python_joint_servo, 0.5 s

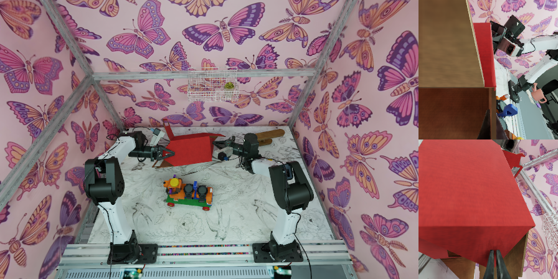R joints 14 108 59 43 -50 -74, 442 -54 208, 42 90 -8, 37 -9 92, 4. L joints 2 117 91 -73 81 55, 378 151 215, 1 -99 -16, -73 -12 68, 3. Camera -107 -27 906, 63 0 -77, -1 -100 -1
right.servo_j([0.245, 1.892, 1.025, 0.749, -0.876, -1.284])
right.gripper.move(0.004)
left.servo_j([0.028, 2.041, 1.590, -1.267, 1.406, 0.967])
left.gripper.move(0.003)

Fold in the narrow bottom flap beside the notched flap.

right.servo_j([0.292, 1.946, 1.053, 0.792, -0.824, -1.266])
right.gripper.move(0.005)
left.servo_j([0.030, 2.041, 1.590, -1.266, 1.408, 0.967])
left.gripper.move(0.000)
